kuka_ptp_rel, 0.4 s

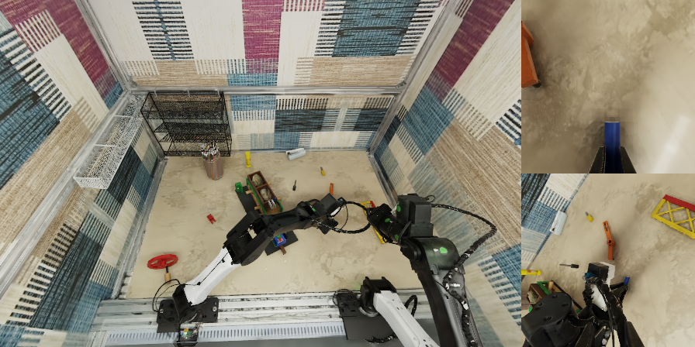R joints 0 39 56 -58 -1 50, 217 -305 256, 73 0 -68, -52 -64 -56, 24. L joints -61 143 116 -27 0 0, 307 -232 29, 28 -51 -81, -87 -50 1, 11. Camera -111 61 889, 62 -2 -78, -3 -100 0

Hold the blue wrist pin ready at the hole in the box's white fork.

R: GRIP(25.5)
L: PTP_REL {A1 0.16, A2 0.08, A3 0.04, A4 -0.14, A5 0.20, A6 0.18}
L: GRIP(0.0)
